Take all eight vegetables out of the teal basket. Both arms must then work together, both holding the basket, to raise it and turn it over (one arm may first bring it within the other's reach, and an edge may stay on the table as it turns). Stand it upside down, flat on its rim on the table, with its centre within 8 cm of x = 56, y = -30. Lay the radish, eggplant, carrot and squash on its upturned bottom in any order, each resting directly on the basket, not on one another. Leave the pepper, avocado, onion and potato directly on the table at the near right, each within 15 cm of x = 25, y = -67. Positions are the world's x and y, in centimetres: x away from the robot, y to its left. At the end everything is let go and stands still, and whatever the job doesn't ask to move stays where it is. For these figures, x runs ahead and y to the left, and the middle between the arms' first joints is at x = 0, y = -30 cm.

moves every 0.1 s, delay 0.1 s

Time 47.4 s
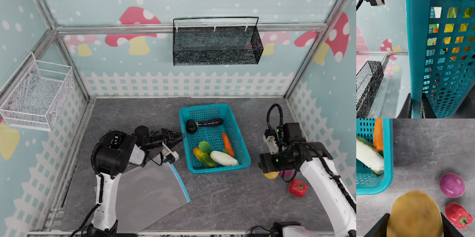C551 R584684338498594533599498512062 L503696381597500523500600499013

R519510469502505503500
R512520477503504502500
R507525485504504502500
R502528496506504502500
R500527506508505501500
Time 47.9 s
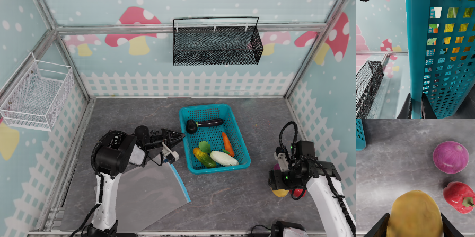C551 R590698325499597525600500504062 L503696381597500523500600499013

R500513512510505501500
R501509515511506500500
R501507516511506500500
R501511513510506500500
R501505512509506500500
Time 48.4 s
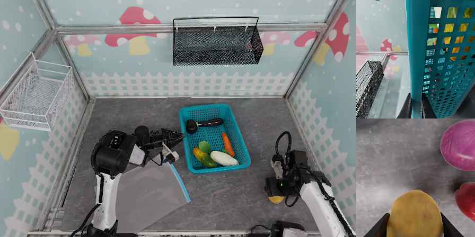C551 R590709325500597524600500500062 L503696381597500523500600499013

R502501514510505500500
R502499515510505500500
R502501513508504500500
R501500511508504500500
R501497512508504500500
